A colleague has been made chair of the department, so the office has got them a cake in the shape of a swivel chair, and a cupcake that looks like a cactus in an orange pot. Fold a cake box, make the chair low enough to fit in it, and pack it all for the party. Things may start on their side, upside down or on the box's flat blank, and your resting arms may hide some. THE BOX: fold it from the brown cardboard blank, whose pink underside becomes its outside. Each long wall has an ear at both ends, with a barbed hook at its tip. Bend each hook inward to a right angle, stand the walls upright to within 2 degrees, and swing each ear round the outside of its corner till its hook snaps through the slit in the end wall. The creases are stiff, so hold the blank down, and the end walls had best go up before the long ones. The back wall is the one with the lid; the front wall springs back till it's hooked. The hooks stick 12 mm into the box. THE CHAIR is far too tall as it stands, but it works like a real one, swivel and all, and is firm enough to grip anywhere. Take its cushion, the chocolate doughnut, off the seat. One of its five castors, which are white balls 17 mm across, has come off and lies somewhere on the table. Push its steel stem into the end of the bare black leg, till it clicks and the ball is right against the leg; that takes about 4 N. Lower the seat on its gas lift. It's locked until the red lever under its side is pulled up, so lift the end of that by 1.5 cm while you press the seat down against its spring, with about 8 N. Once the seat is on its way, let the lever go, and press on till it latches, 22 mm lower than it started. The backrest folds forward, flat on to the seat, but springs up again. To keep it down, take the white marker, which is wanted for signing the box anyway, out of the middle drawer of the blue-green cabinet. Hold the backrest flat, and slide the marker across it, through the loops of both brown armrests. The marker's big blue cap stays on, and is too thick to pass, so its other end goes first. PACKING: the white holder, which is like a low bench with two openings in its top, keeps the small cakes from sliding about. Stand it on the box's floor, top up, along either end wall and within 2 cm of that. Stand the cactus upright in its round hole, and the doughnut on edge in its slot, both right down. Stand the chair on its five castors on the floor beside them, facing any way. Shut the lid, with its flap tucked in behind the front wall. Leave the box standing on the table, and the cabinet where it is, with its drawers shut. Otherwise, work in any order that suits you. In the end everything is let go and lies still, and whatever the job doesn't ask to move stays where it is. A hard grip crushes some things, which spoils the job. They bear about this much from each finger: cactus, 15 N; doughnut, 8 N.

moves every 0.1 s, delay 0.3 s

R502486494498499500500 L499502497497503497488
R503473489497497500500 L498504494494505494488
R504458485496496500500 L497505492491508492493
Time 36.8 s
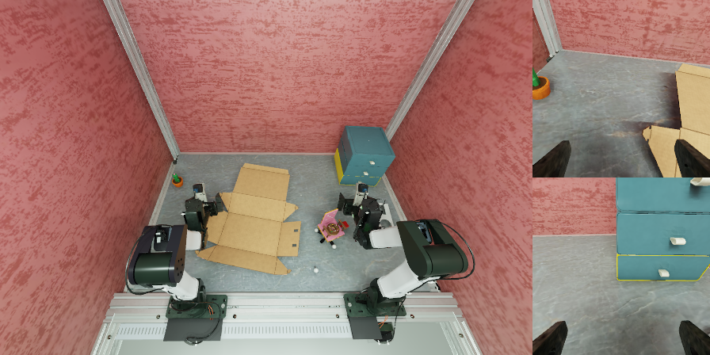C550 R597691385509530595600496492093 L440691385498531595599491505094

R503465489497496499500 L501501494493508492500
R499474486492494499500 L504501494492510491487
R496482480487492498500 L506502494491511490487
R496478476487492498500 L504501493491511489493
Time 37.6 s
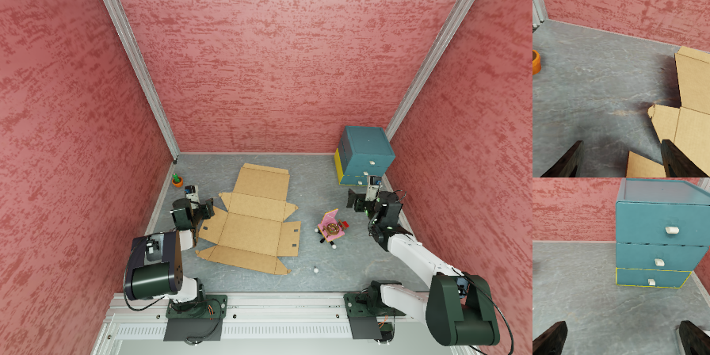C550 R598671377504535594600495498093 L437695380511545589598478499067

R473508459480489498500 L509502489490515488490
R470506456481489498500 L507503488489514488494
R472504454482489498500 L507505488489515488491
R476504454482491498500 L508507487488515488491
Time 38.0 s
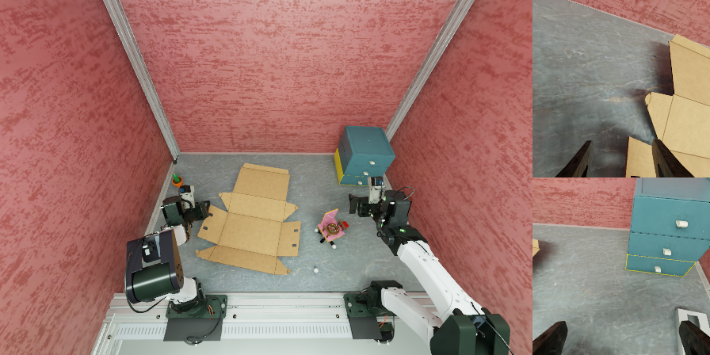C550 R594667369498546589600494505093 L436696378523552583594467495054

R478504454482492497500 L509508486488515487495
R488503466486496498500 L510505488491512490500
R489506467487497498500 L509504487491512489493
R488509465487497498500 L508504486490513488493
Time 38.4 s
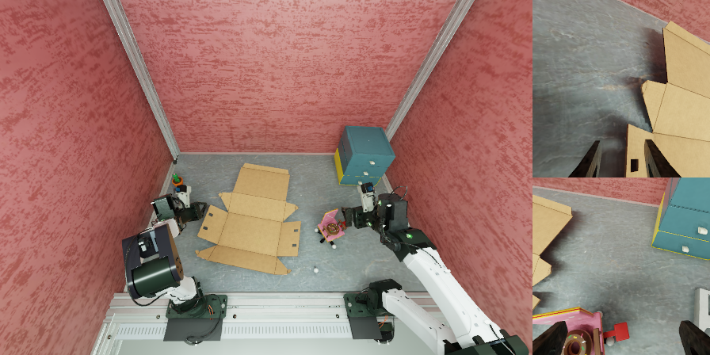C550 R584668356486560579598495521093 L435697376536556575590457490040

R485508465488496498500 L505503488490512488500
R489516471493497500500 L506503485489513486494
R495525478497499501500 L509503482488514485495
R497531483499499501500 L509502482488513485500
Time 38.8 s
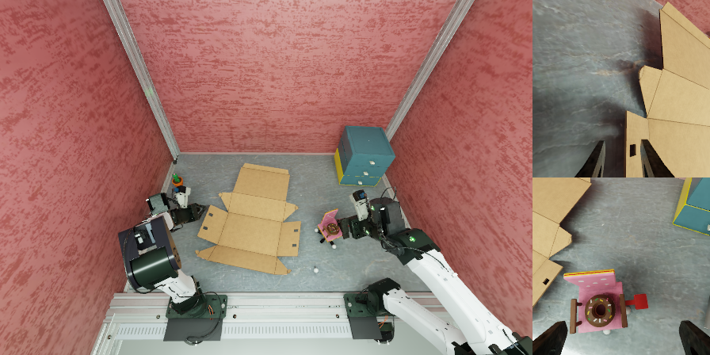C550 R576671345481573566595497531093 L434699373548560564584447487034

R498536490501499502500 L509501482489512485500
R497529498504500503500 L510499482490511486500
R496525503507500504500 L510498484491510486500
R494517505508500504500 L510497486492508487500
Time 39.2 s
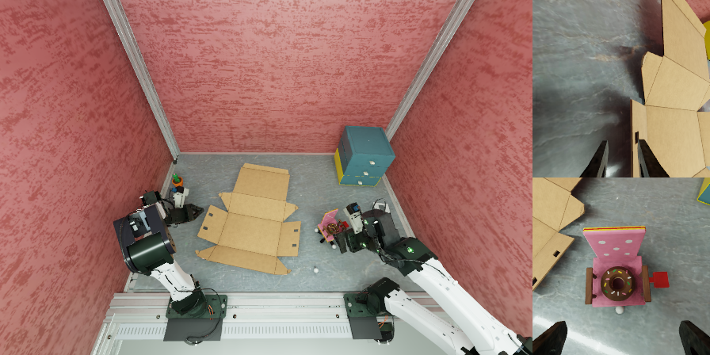C550 R574680336478577560593498536093 L433701371560561552577437485029

R495511506508500504500 L509496487494507488500
R496503507507500504500 L509494489495505490500
R497497507506501503500 L507495488493506488500
R497494507505501503500 L506495487491508486500
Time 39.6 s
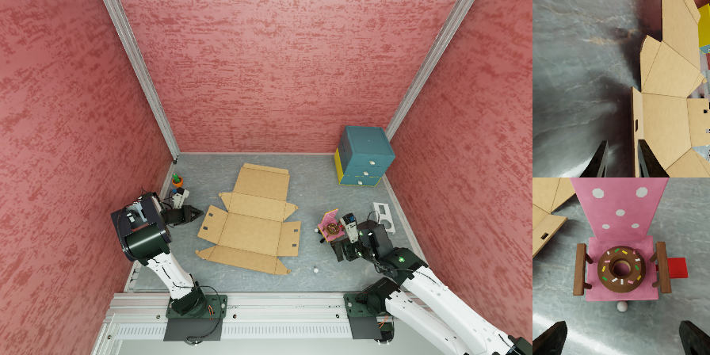C550 R573692334477577560593499537093 L433703368568560542571431485029

R497494505504501502500 L504497487489508485500
R499495504503501502500 L507495486491506486500
R499496503503501502500 L509493484491506486500
R499496503503501502500 L509492484490507486500
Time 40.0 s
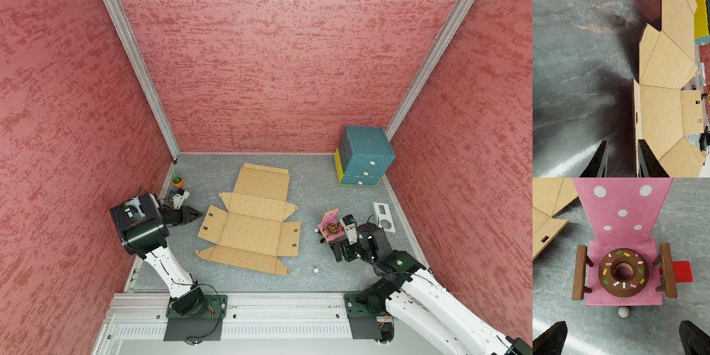C550 R573692335475574563593499537093 L432704367574558535566426485029

R499496503503500502500 L506493485488507485500
R499497503 L506494485488506486500
R499498503 L508492485490505488500
R499498502 L508491487492503491500
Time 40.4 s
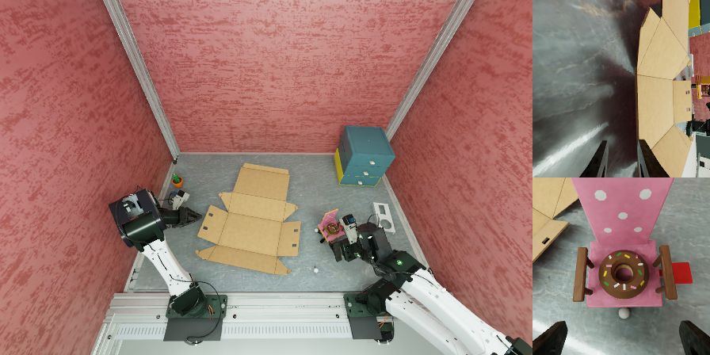C550 R573692335475574563593499537093 L432705365580554526559420485029

R499498502 L508490489494502493500
R499498502 L506491491494501494500
R499497502 L505492492494501494500
R499498502 L505493493494500494500
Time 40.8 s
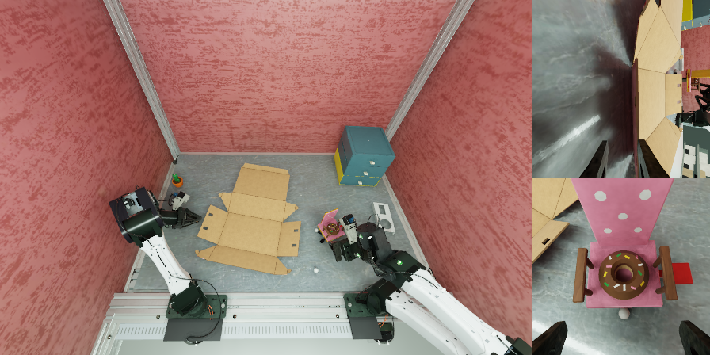C550 R573692335475573563593500537093 L432706363584550520553416487029

R499498502 L505493493495500494500
R499498502 L505493493494500494500
R499497502 L505493493494500494500
R499497502 L505493493494500494500
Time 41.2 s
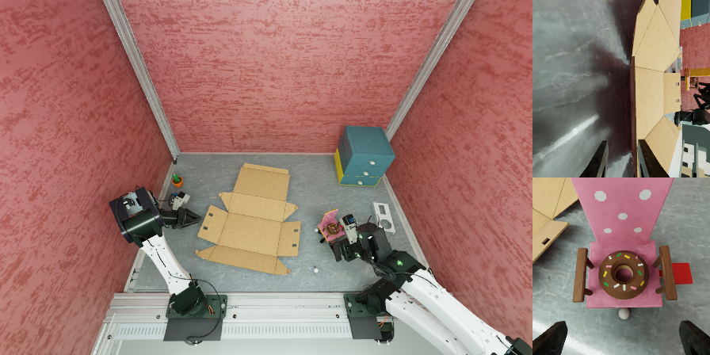C550 R573692335475573563593500537093 L432705363584550519553416487029

R499498502 L505493494494500495500
R499498502 L505494494495500495500
R499498502 L505494494495500495500
R499498502 L505494494495500495500
R499498502 L505494494495500495500
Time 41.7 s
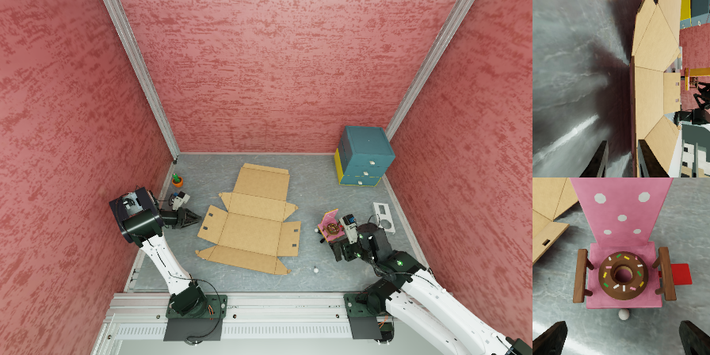C550 R573692335475573564593500537093 L432705363585550519553416487029

R499498502 L505494494495500495500
R499498501 L505494494495500495500
R499498501 L504495495495500495500
L503496497497500496500
L502496498498500497500
L501496499
L501497499
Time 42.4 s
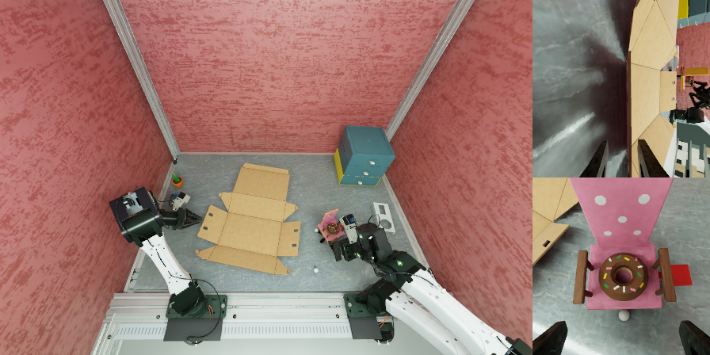C550 R572692336475573564593500537093 L433704362586548517550414489029

L501497499
L501497499
L501497499
R499505506 L508499499498499498500
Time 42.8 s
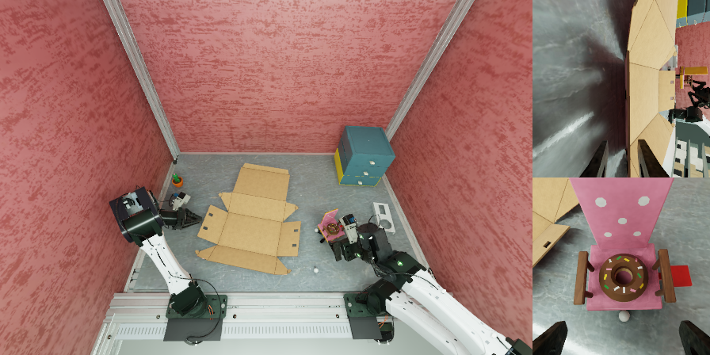C550 R572692336475572565593500537093 L433704361586548517550414489029

R498511512 L515500500497499497500
R498509511 L515500500497499497500
R496509512 L516500502498498497494
R494505512 L514500504500498498494
R494504513502498501500 L513500504501497498500
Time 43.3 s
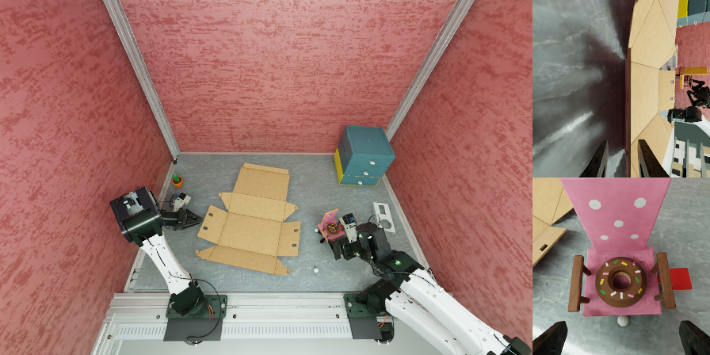C550 R572693337475571565593500536093 L434705361586548517550414490029

R495502510 L510497505
R495502508 L509496506502498499500
R495503507 L509495506502498499500
R495503508 L510495506
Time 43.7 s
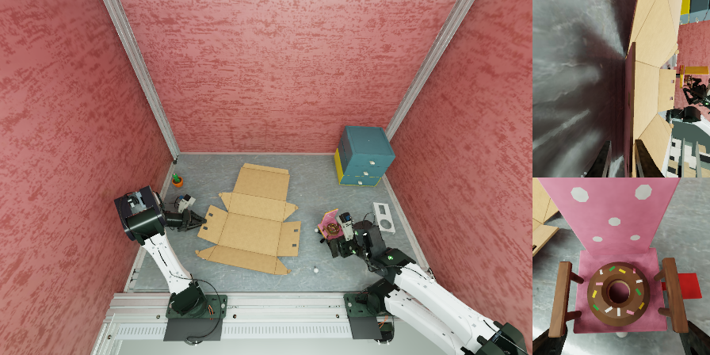C550 R572697340475573564593500536093 L438707360587547514548413492023

R495504508502499500500 L511495505
R496504508 L510495505502498499500
R497502506 L508493505502498499500
R498500505 L506492505503498499500
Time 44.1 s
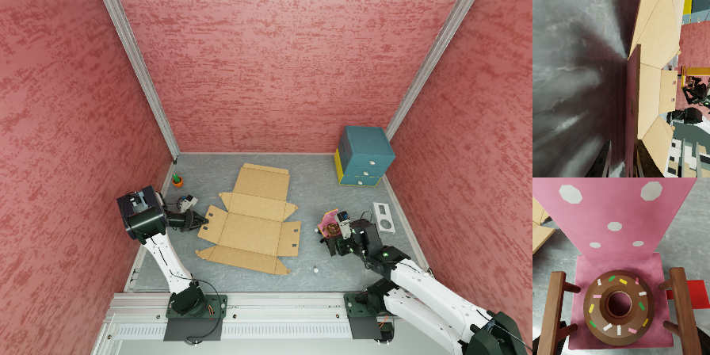C550 R571699342475573564593500536093 L440709361587547514549413492023

R499499503 L504490505503498499500
L504490504503498499500
L504490503502498499500
L504490503502498499500
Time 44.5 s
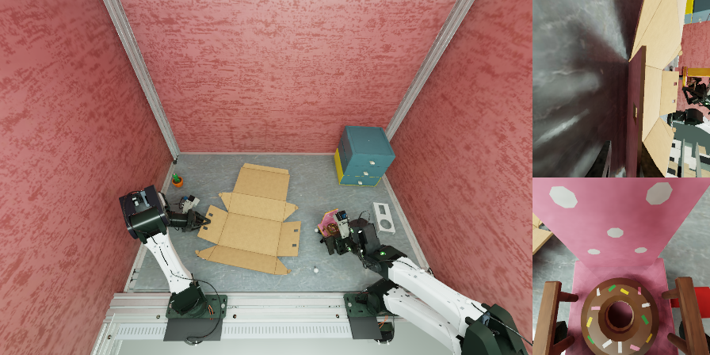C550 R570700344475572565593500536093 L441710361587547514549413493023

L504489503502498499500
L504489503502498499500
L504489503503498499500
L504489503503499499500
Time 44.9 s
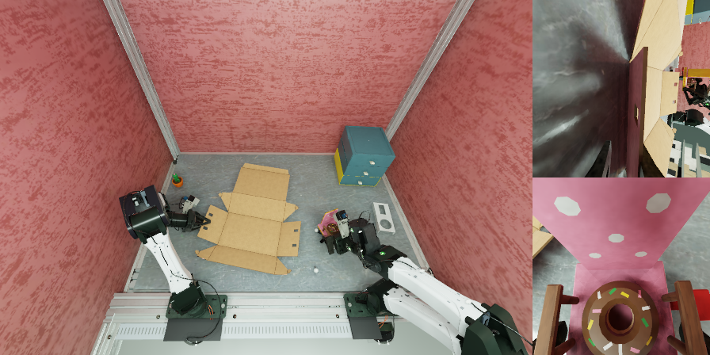C550 R570699344474571565593500537093 L441710361587547515549413493023

L504489503503499499500
L504490503502499499500
L504489503502499499500
L504490503502499499500
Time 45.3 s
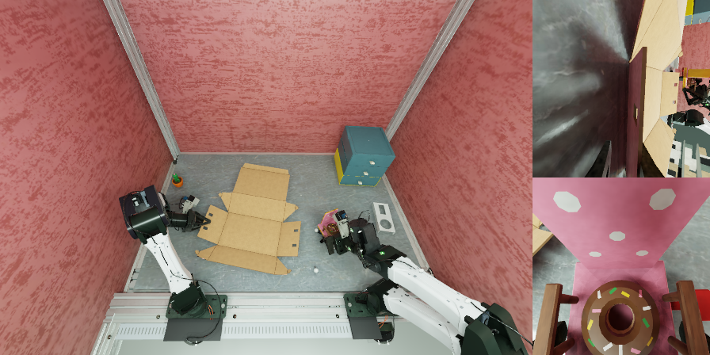C550 R570700344475572565593499537093 L441710361587547515549413493023

L504490503502499499500
L504489503503499499500
L504489503502499499500
L504490503502499499500
L504490503502499499500
L504489503503499499500
L504489503502499499500
L504489503502499499500
L504490503502499499500
L504490503502499499500
L504490503502499499500
L504490503502499499500
R500500500500500500479 L504489503503499499477
R500500500500500500479 L503490503502499499477
R500500500500500500489 L502493502501499499492
R500500500500500500493
R500500500500500500493
R500500500500500500493
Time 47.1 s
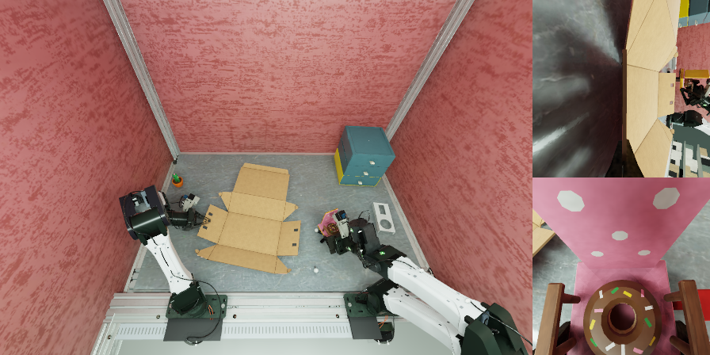C550 R570700344474572565593500537080 L442708362587547516548413492002

hold
hold
hold
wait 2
R500488500
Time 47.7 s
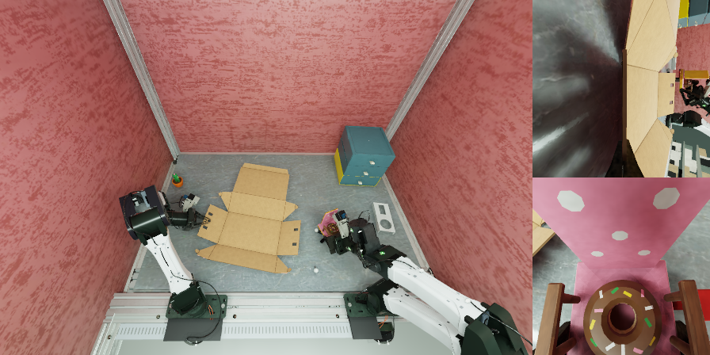C550 R570700344474572565593500537080 L442707362587547516548413492002

R500475500
R501463500 L504499498501498499498
R499453502 L508500497500496499498
R496446506505500502490 L511500497501495499498
R494444506506500503490 L511499500501494500498
R488451507505501503490 L513499501502492500498
R482457508505502503490 L515500501502491499498
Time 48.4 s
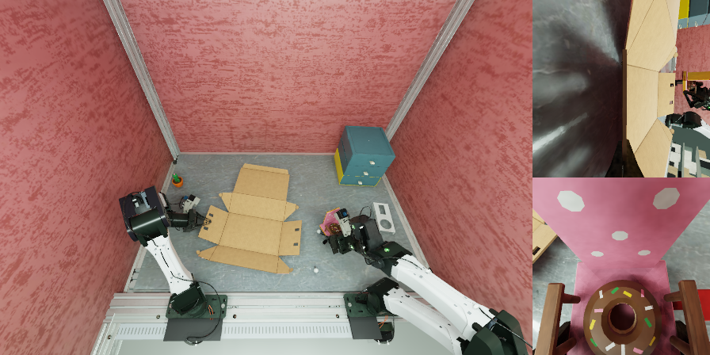C550 R571694342476575561593499537080 L444707361587547517548413494002

R472467512505504503490 L517500501502489499498
R466474517505507503490 L518501503503489499498
R462476521506510503490 L519500504503488499498
R460474525508512505490 L520500505504487499498
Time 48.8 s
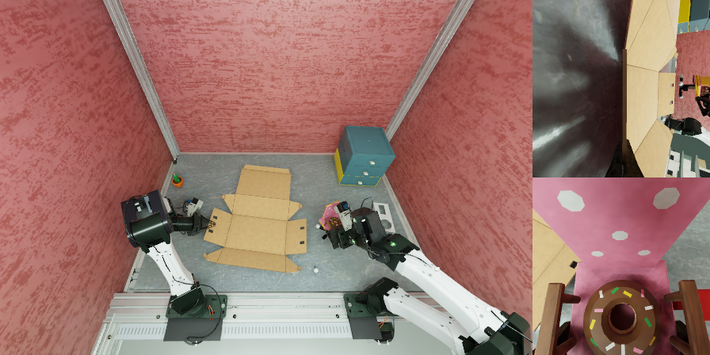C550 R567684343475575561592500539080 L449707357585547522549413497002

R458469529511514507490 L520500507504486499498
R457467531512514508490 L520500508504486500498
R456467532512514508490 L517498512505486500498
R454468530511513509490 L515498513504487501498
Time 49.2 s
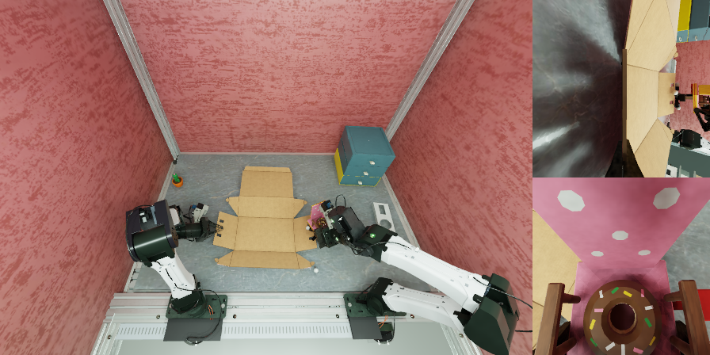C550 R555686343480580556593497538080 L458707353583547530549413503002

R454469529511513508490 L513498514504486501498
R455470527511513508490 L512498515504486502498
R455471527511513507490 L505498516505488502498
R457473526510513507490 L497498518504490503498
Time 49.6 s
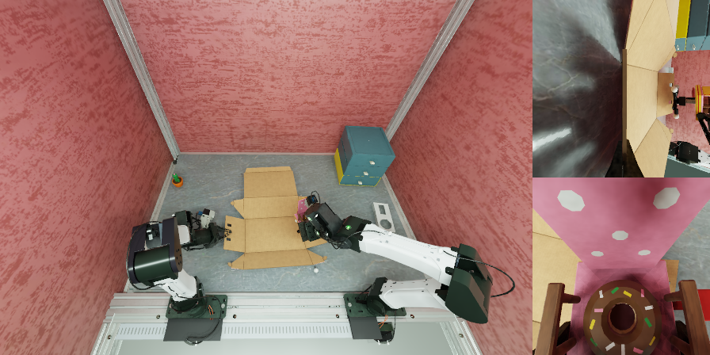C550 R542685349484579559595496531080 L467707349580546537547412508002

R464479523510512506490 L492498519505492503498
R472485519509511505490 L492498517505494504498
R484494515508509503490 L493499514505496504498
R489498514508508503490 L494499513505497504498
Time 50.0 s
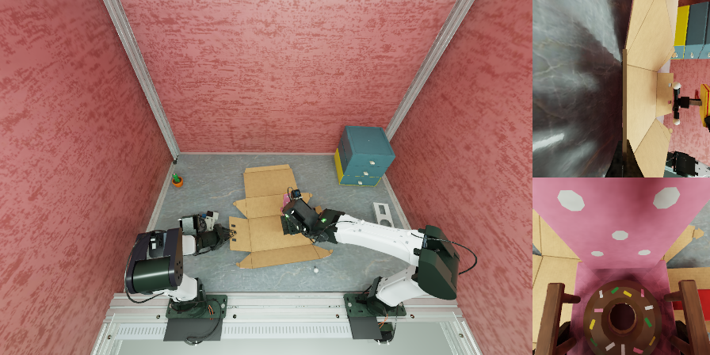C550 R528684354486577562597498524080 L471707349578546542545412512002

R492499513509507504490 L494499512506497504498
R492498512510506505490 L494499512506497504498
R494499511509505504490 L494499512506498504498
R496496510508504503490 L494499512506498504498
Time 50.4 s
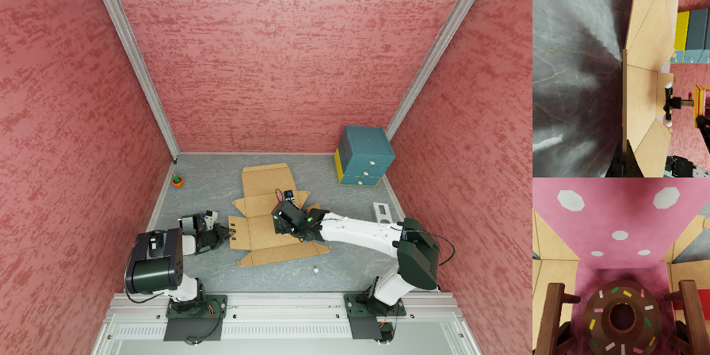C550 R523688356490578562598497519080 L471707350577546544545412514002

R496494510508504503490 L494499511506498504498
R496493510508504503490 L494499511506498504498
R497494510508504503490 L494499511506498504498
R497496510508504503490 L494499511506498504498
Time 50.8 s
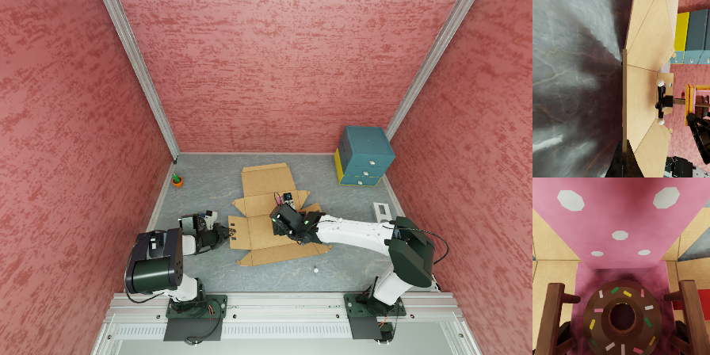C550 R522692356490577563598498518080 L470707350577546544545412514002

R498497509508504502490 L494499511506498504498
R497496509508504502490 L495499511505498504498
R497492510508504503490 L496500509504499503498
R497489510508503503490 L497501506503499502498
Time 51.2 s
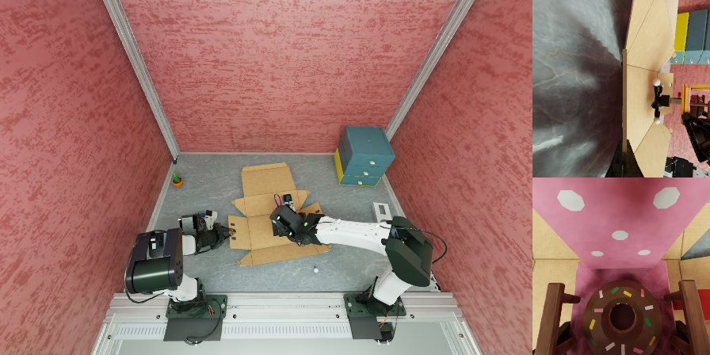C550 R522695356489577563598499518080 L470707351577546544545412513002

R497487510508503503490 L497501505
R497486509508503502490 L498501504
R497486509508504502490 L499501503
R497486509507504502490 L499501502
